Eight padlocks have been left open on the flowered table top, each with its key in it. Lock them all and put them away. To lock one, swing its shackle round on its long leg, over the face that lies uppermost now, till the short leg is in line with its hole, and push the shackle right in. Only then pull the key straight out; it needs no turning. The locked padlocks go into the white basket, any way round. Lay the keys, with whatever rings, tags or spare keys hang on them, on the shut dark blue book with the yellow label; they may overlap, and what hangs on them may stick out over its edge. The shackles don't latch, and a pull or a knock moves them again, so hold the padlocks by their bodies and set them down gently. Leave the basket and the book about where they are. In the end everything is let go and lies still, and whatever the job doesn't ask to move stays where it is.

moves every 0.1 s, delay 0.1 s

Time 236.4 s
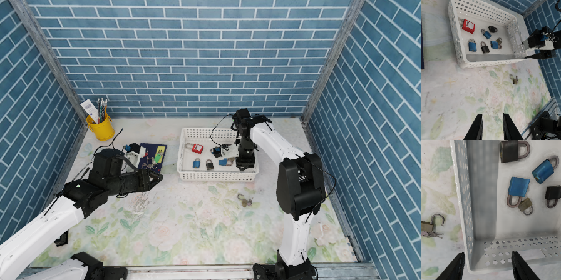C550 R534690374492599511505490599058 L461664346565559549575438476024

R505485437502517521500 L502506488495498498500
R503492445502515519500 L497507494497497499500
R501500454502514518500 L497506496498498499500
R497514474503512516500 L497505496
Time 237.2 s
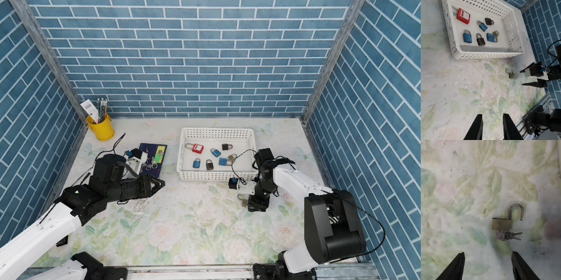C550 R540706344475597501529506596058 L461666343565560547574436479024

R491493518509504508500
R491486516509503507500
R492485513508502506500
R493486511507502506500
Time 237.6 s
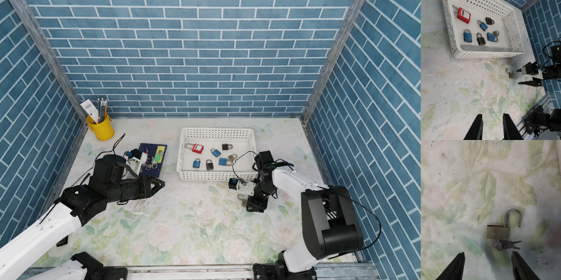C550 R540708346473596503530505595058 L461666342565560547574436479024

R493486510507502505500
R494486509506502505500
R496488507505501503500
R498492504503500502500
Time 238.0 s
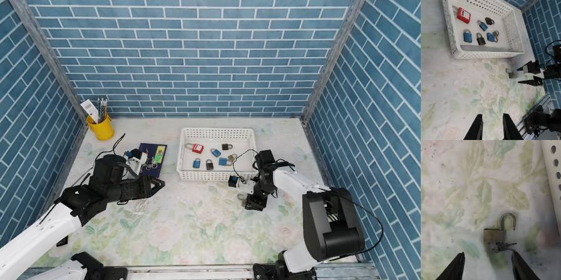C550 R538705348469595508532502595058 L461666343565560547574436479024

R499496503
R500498502
R500498502
R500498502
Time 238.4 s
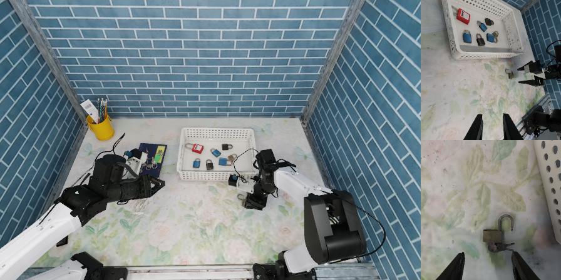C550 R538704348468594508532502595058 L462666343565559548574436479024

R500498502
R500498502
R500499502
hold
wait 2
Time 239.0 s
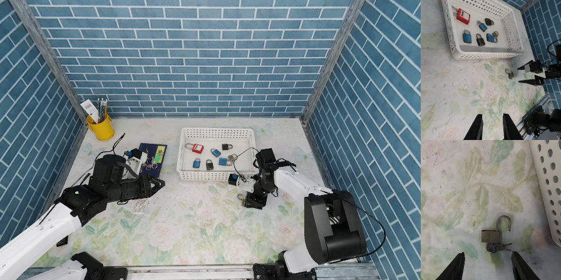C550 R538704348468594509532501595058 L462666343565559548574436479024

hold
R501509501
R501518502500501500500
R501527502
R501535499
R502533496
R501527497
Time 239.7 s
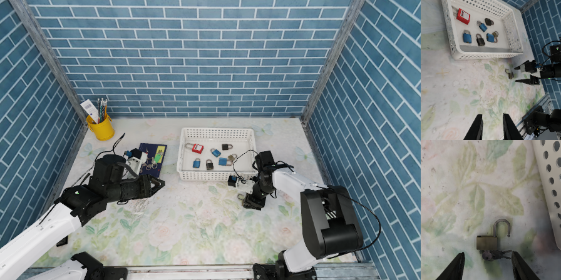C550 R538709350468594510532501595058 L462666343565559548574436479024

R501518498
R501514497
R502511496
R502511494
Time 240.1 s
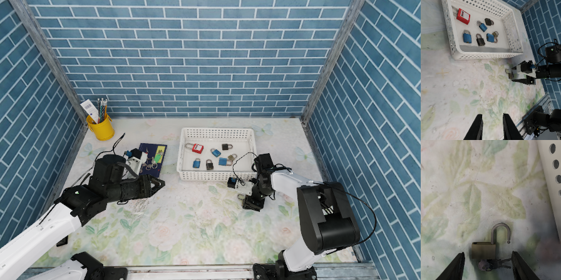C550 R537712351468594512532499595058 L462666343565559548574436479024

R502512492497501499500
R502512491496501499500
R502509492497501499500
R501505496
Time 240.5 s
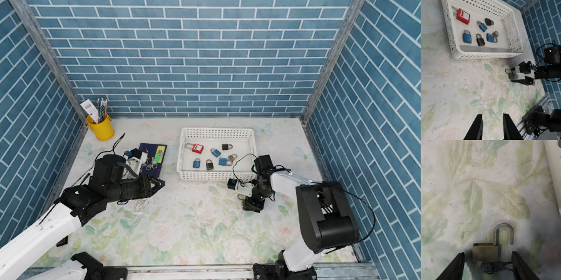C550 R538714350468594511532500595058 L462666343565559548574436479024

R501502499
hold
hold
hold
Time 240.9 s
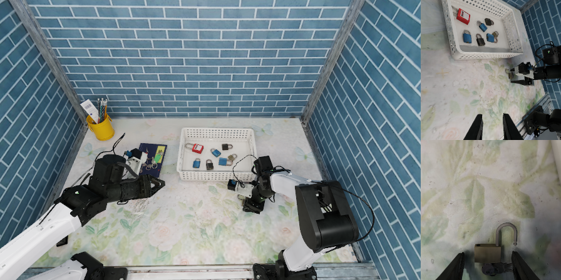C550 R538715349468594510533501595058 L462666343565559548574436479024

R501501499500500499460
R501501499500500499460
R501500500500500499460
R501501500500500499472
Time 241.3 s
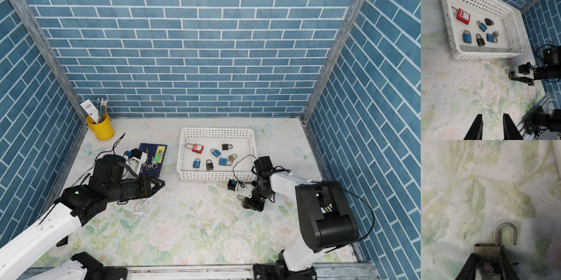C550 R538715349468594510533501594029 L462666343565559548574436479024

R501500500500500499472
R501500500500500499472
R501489500
R502477500
R497458501505495504490
R489438504511490509490
